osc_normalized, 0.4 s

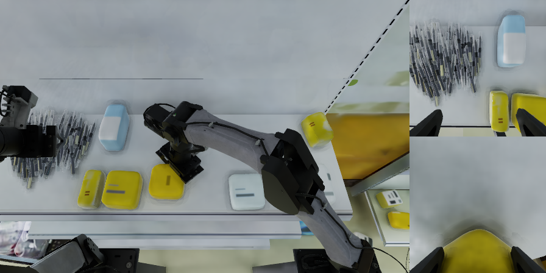R 248 110 32, -12 15 -98, -72 -70 -2, 80. L 257 419 202, 48 0 -88, 1 -100 0, 88. Camera -17 31 715, 49 0 -87, 0 -100 0

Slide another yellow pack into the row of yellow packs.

[-0.026, 0.066, 0.011, 0.010, -0.013, 0.011, -0.74, 0.000, 0.000, 0.000, 0.000, 0.000, 0.000, -0.94]
